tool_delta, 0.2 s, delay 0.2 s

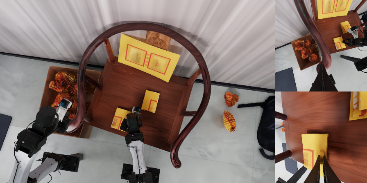R -59 1326 113, -27 87 42, 87 40 -27, 8. L -319 1054 118, 29 84 46, 85 0 -52, 0. Camera 1374, 0 98 21, 100 0 0

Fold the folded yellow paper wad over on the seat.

R501499499500500500513 L500500500
